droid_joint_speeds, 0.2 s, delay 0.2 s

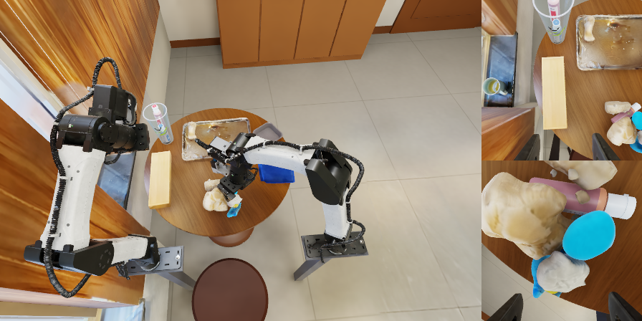R joints 55 110 87 -64 -11 12, 186 15 91, -13 15 -98, 67 -71 -20, 71. L joints -13 72 97 -83 -7 -12, 261 272 327, 54 1 -84, 2 -100 0, 43. Camera -193 2 900, 53 -2 -85, -7 -100 -3

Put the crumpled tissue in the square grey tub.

[0.00, 0.02, 0.04, -0.02, 0.00, 0.00, 0.26, -0.01, 0.00, -0.01, 0.00, -0.01, -0.01, 0.53]
